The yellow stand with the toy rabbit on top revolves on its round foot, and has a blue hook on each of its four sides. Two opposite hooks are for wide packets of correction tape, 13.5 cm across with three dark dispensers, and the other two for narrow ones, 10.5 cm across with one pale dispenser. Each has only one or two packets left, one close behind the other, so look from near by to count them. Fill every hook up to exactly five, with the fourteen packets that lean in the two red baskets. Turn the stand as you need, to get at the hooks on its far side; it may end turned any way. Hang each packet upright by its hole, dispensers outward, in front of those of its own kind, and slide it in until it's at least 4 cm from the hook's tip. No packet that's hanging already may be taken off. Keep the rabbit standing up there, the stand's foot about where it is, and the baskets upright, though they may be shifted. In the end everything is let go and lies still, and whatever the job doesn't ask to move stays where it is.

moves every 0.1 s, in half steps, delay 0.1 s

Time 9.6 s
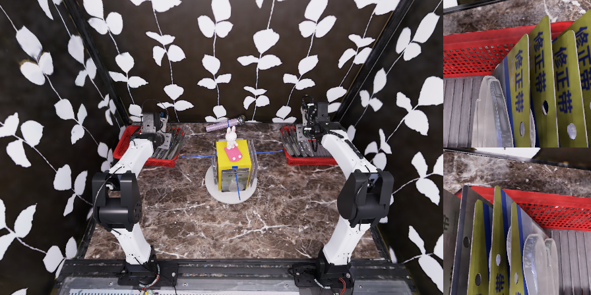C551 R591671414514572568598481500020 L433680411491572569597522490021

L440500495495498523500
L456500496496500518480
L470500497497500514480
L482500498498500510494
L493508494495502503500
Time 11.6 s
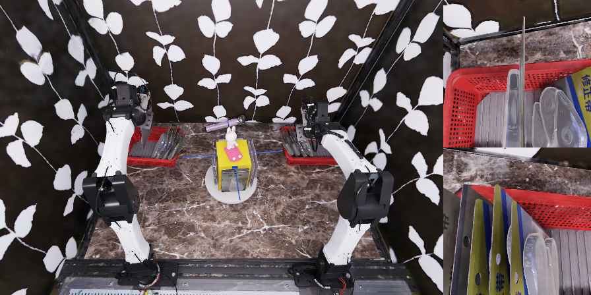C551 R591671413514572568598481500020 L421650411494574567598516491003

L522462394492502470498
L524462395502502480498
L523460423509502486498
L517462434513502489498
L512466439514502491498
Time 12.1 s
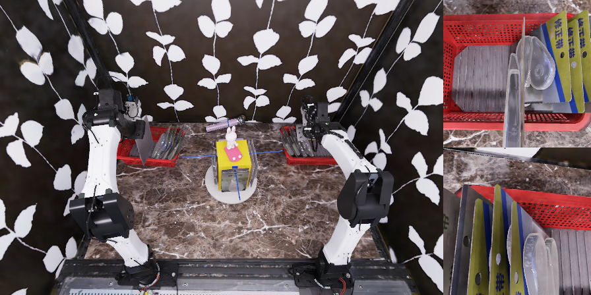C551 R591671413514572568598481500020 L422648391503579561600503491003

L506474428512502492498
L508466444513502495498
L517464442515502497498
L528472439515502497498
L531482427511500498498
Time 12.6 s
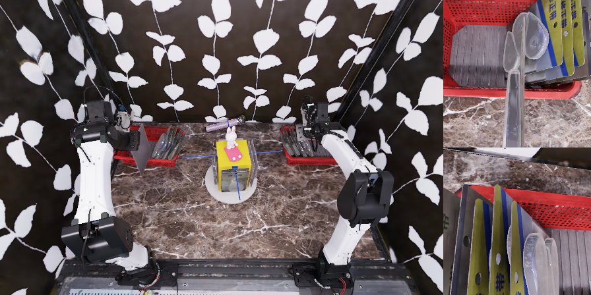C551 R591671413514572568598481500020 L423648376504579561600500493003

L524476448513500499498
L538480459513496499498
L555492465511490498498
L570504460511486498498
L550490476513486499498
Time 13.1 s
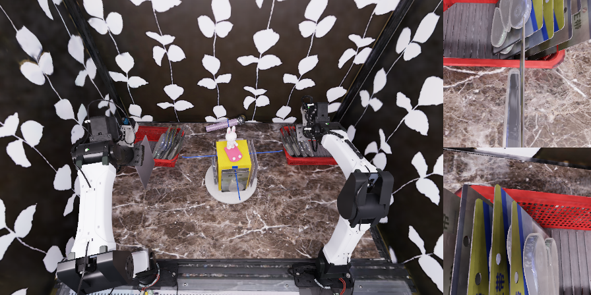C551 R591671413514572568598481500020 L432650362505580560600500492003

L542492495516480500498
L544502514516476500498
L558518517515476499498
L539502519515478497498
L523490524519476496498
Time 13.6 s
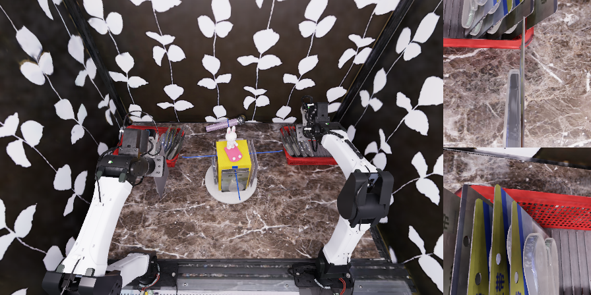C551 R591671413514572568598481500020 L446657358502582558600501495003

L517486526521476497498
L525494524519482498498
L530494523517486496498
L519488525519486496498
L517486526517486496498
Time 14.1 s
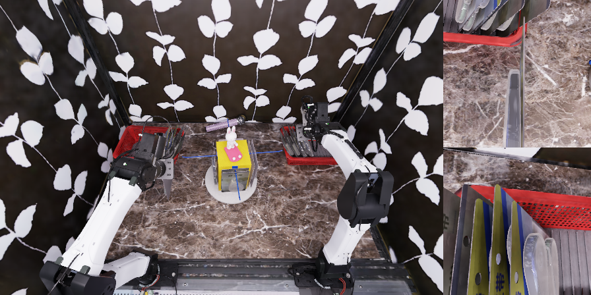C551 R591671413514572568598481500020 L450660359497580560600502501003

L514488528517488496498
L514488528515490497498
L516492528515492497498
L517492526513492497498
L515492526513492497498
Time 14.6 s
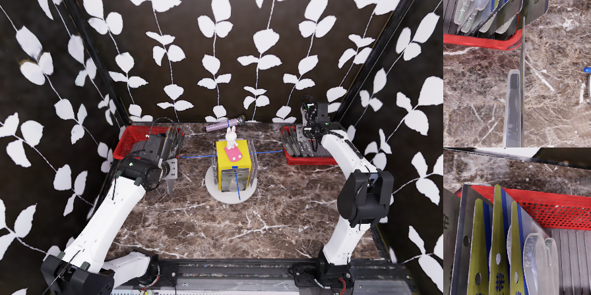C551 R591671413514572568598481500020 L452662361495579561600503504003

L511486523513494497498
L509484523515494497498
L508482520513494497498
L506482518513494497498
L506482518513494497498
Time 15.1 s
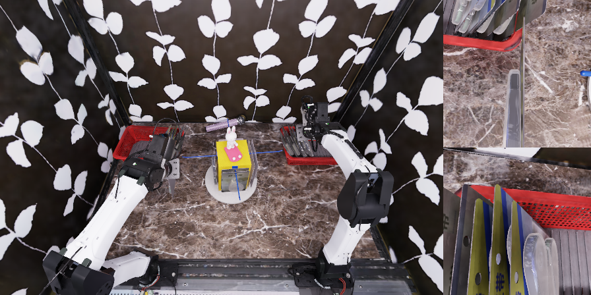C551 R591671413514572568598481500020 L452662361495579561600503505003

L506482518513494497498
L505484515511496496498
L504488511509498498498
L501492506
L502496502
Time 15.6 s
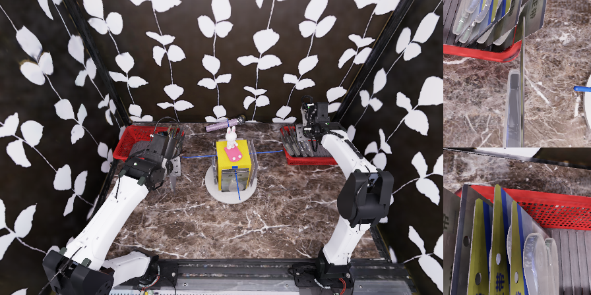C551 R591671413514572568598481500020 L453660364495576565600501507002

hold
hold
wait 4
L509504504
L517506508
L520508511
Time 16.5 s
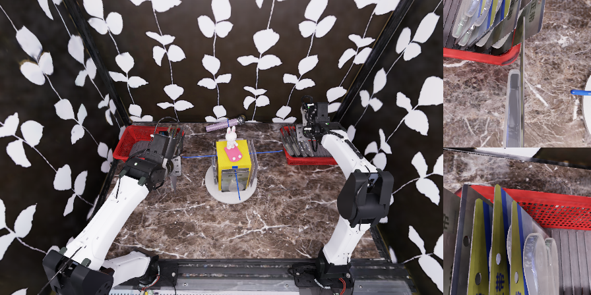C551 R591671413514572568598481500020 L455660364495575566600501506002

L513508513
L509508514
L511506515
L513504513
L515504516
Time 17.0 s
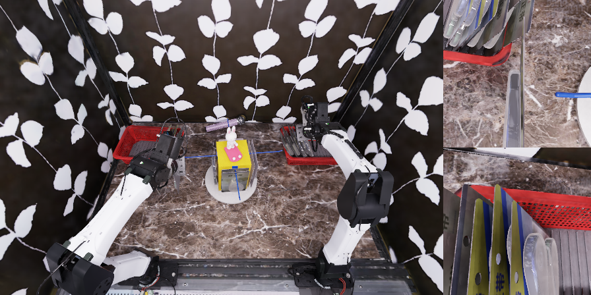C551 R591671413514572568598481500020 L458662365495576565600501506002

L513504515
L509500514
L506496512
L502494509
L500494508
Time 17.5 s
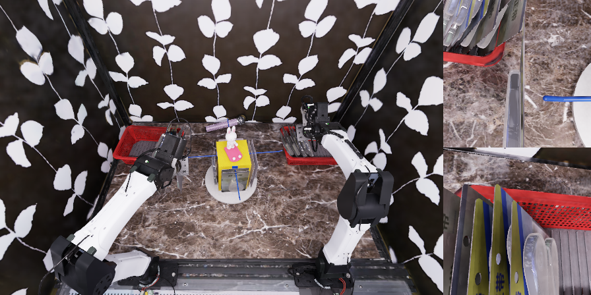C551 R591671413514572568598481500020 L459663366495576565600501506002

L500494508
L500494508
L501494506
L501492506
L501490504
L500492502
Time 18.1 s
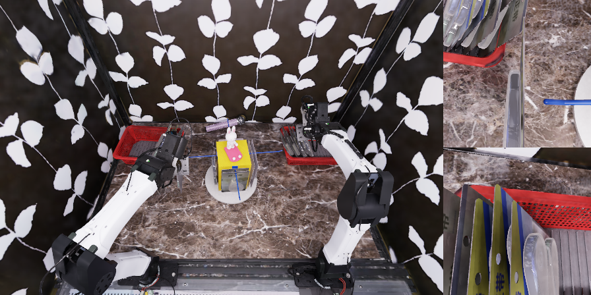C551 R591671413514572568598481500020 L459663367495576565600501507002

hold
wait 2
R504500501 L506508508
R508500502 L513516515
R508506502 L517518516
R506514501 L520518513
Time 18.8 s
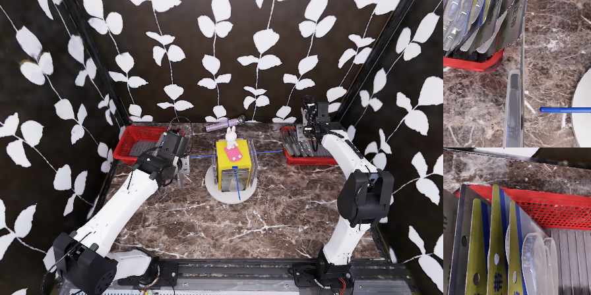C551 R592671413514572568598481500020 L461664369495576565600501507002

R500524500 L517514506
R500526502 L515512505
R499512506 L509512504
R498504510506500499500 L512512503
R499500512508500500500 L514512501
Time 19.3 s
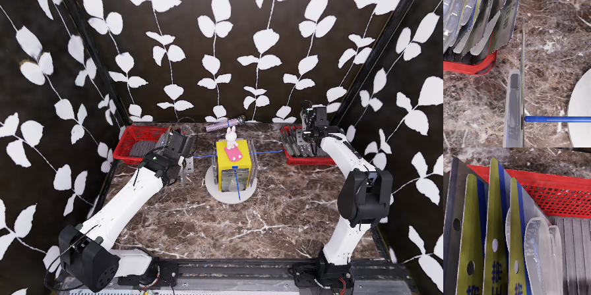C551 R593677412514574565598481500020 L462665370493575566600502508002

R498506510506500499500 L518512500
R498506508 L518512500
R498504508506500501500 L518512500497506495498
R498506508506500501500 L518512500497506495498
R498504508506500501500 L516512500497506495498
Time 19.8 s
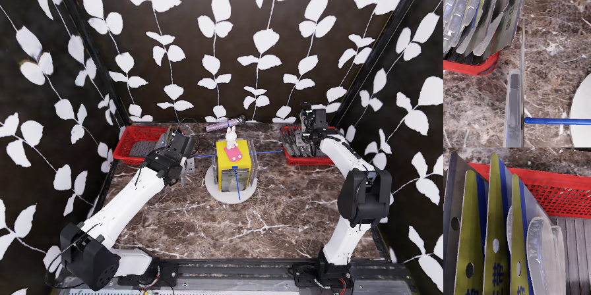C551 R593679412514574565598481500020 L462665370491575566599503510002

R498498508506500499500 L516512500497506495498
R498492510506500499500 L516512500497508495498
R498492508506498499500 L516512500497506495498
R498492508 L515510499497506495498
R499494506 L515510499497506495498
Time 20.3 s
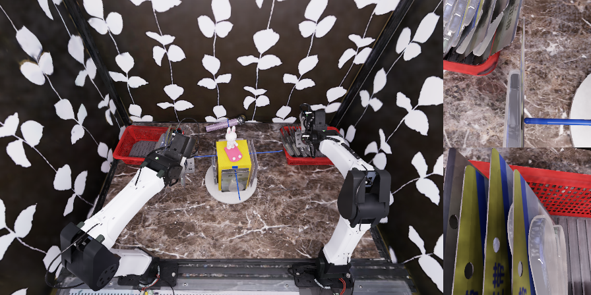C551 R593680412514574566598481500020 L462665370491575566599503510002

R499492506 L515510499497506495498
R499494504 L515510499497506495498
R498494502 L515510499497506495498
R498494500 L515508499497506495498
R498496500 L515508499497506495498
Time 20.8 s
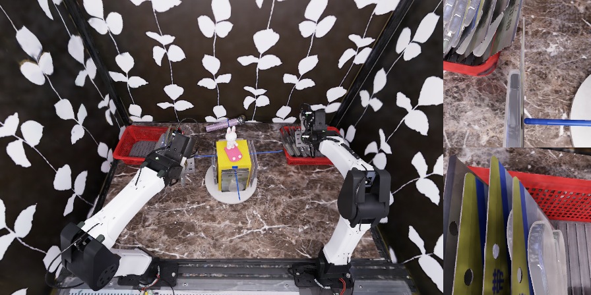C551 R593680413514572567598481500020 L462665370491574566599503510002

L515508499497506495498
L515508499497506495498
L515508499497506495498
L515508499497506495498
L515508497497506495498
L515508497497506495498
L515508499497506495498
L513508499497506495498
L513508497497506495498
L513508497497506495498
L513508497497506497498
L513508497497506495498
L513508497497506497498
L513508497497506497498
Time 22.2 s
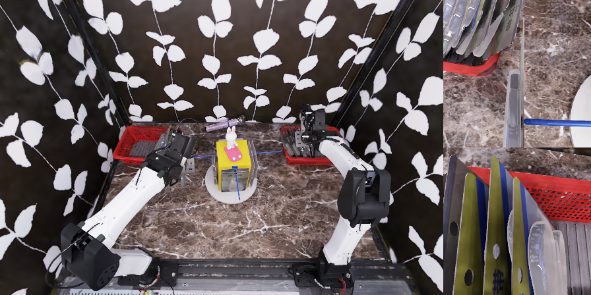C551 R593680413514572567598481500020 L463666370492575566600503509002

L511504496497506497498
L492494498
L478494499503494507498
L476494499502492509498
L476494499502492509498
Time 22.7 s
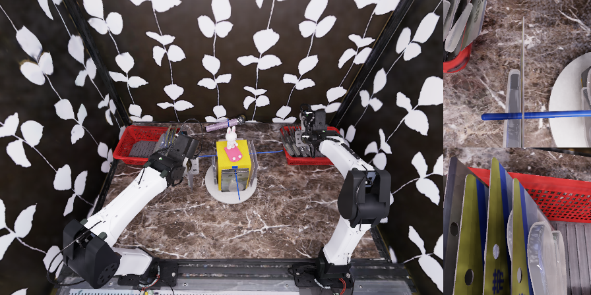C551 R593679413514572568598481500020 L468667370500576565600498503002

L478494497501492506498
L480494498501494506498
L486494497
L492494498
L498494498
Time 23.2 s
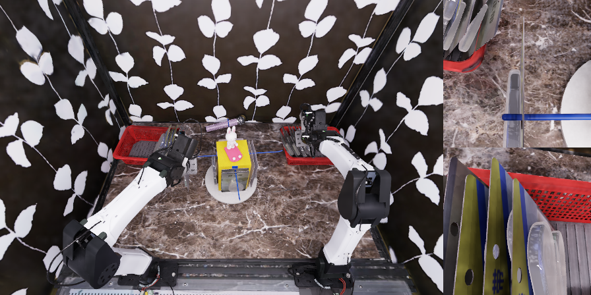C551 R593679413514572568598481500020 L465667370495576565600502506002

L502496500
L502496500
L504496501
L504496501
R509500498498502498500 L516502504
R519500498499502496500 L528506504
R531500497498500489500 L550508507
R544500496497500485500 L572506510
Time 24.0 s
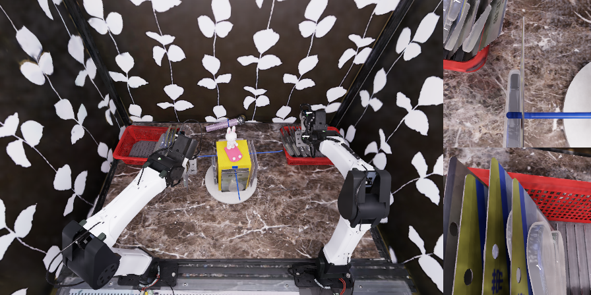C551 R594679413515572568598480500020 L466667369493576565600504507002

R550500495496502483500 L590504512
R548500494496502483500 L581504512501498494498
R538502496495502485500 L553504510501494496498
R530502496497502487500 L543504510501492496498
R523502497496502489500 L537504508500492498498
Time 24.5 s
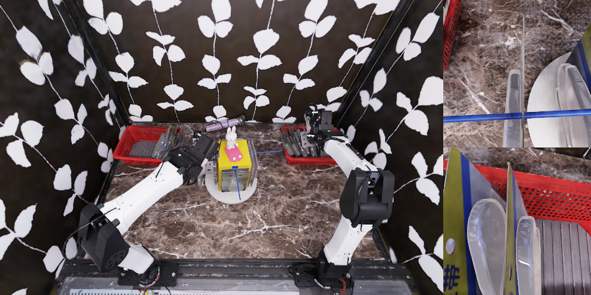C551 R600679412519572567596473501020 L480667370496576565600502504002

R521502497498502491500 L539506509502494498498
R521502497497504493500 L538506506
R519502498497504493500 L525506506
R515502497499504496480 L523506507
R513502499499504496480 L523506507
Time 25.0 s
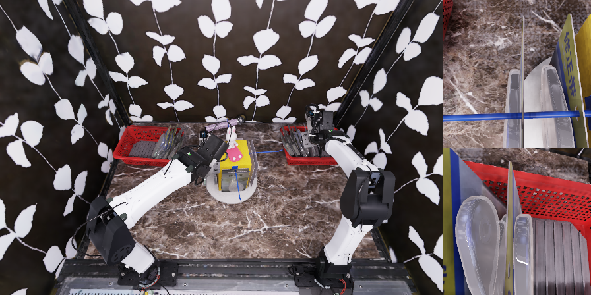C551 R601679412521572566596471502006 L485667371496576565600501505002

R513502499499504496494 L527508508
R511502498 L527508508
R509502498 L523508507
R509502498 L515508505500496500514
R509502498 L509508504500496500509
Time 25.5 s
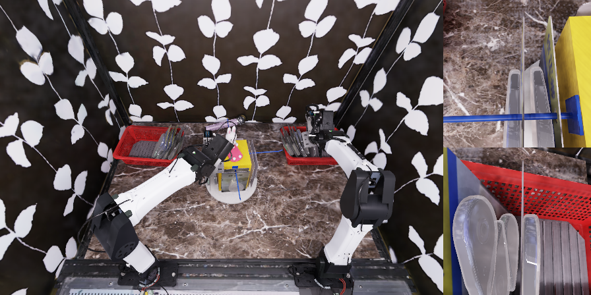C551 R602679412521572566595470501003 L489667371496576565600501505005

R509502498 L507506504500496502506
R509502498 L506512501
R507502497 L506516499
R504502499 L505522497495498503500
R504502499 L505524497493498503500
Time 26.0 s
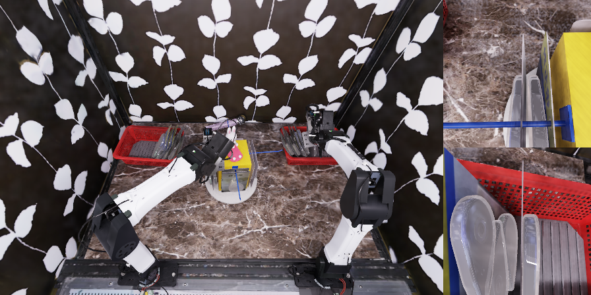C551 R602679412522572566595470501003 L489665372496574567600500506012

R504502499 L505524497493498503500
R504502499 L505522497493500503500
R504502499 L503516497
R504502499 L501508496
R502502498 L500504498
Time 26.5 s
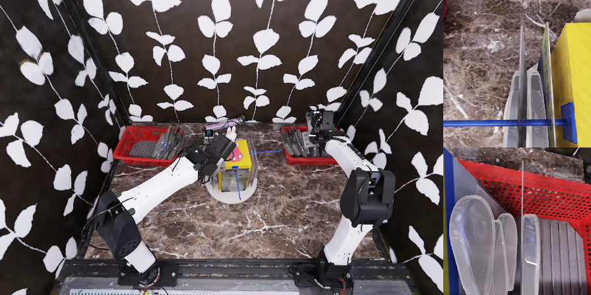C551 R602679412522571566595469501003 L489667372495575566600501507012

L500504498
R502502498 L500504498
L500504498
L500504498
L500504498
L500504498
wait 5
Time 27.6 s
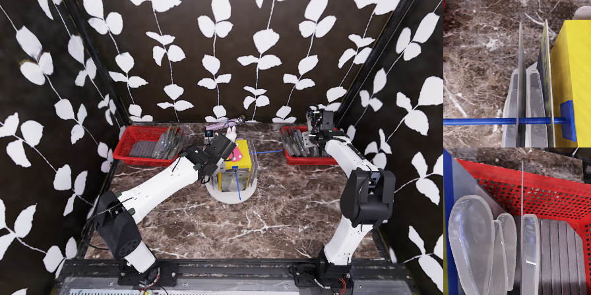C551 R602679412523571566595469501003 L490668372495576565600501506012

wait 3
R502488500 L501482496
R502472500500500502498 L502468490
R504440501499500506498 L500444490502500500509
R503410503500500510498 L500420492504500499509
R496390509504498517498 L475434511504500501505
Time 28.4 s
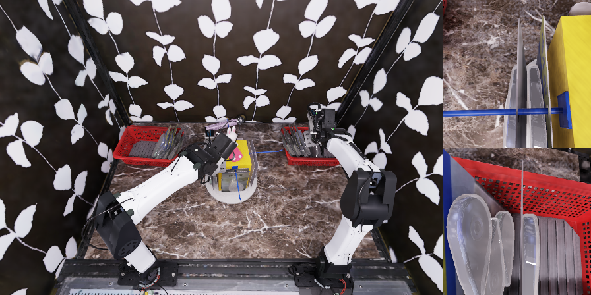C551 R606673411526573564595468498003 L490662370496576565600501505020

R476396515504492526498 L449464527501500506500
R462414516501488531498 L432490536499504512500
R452432504498486536498 L422490546500506510500
R449440489497486540498 L428488547502512509500
R448438478498486545498 L431480550505514507500
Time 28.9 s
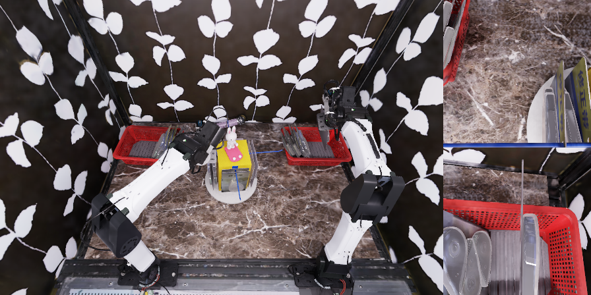C551 R609652411522573564597476495003 L478661378491577563600506506020

R448452486501486539498 L455476537507514504500
R447468472502486535498 L458476540509514504500
R443488452501484531498 L455478545507516504500
R443482434503484531498 L440476556509514504500
R447458445512486527498 L452478549509512504500
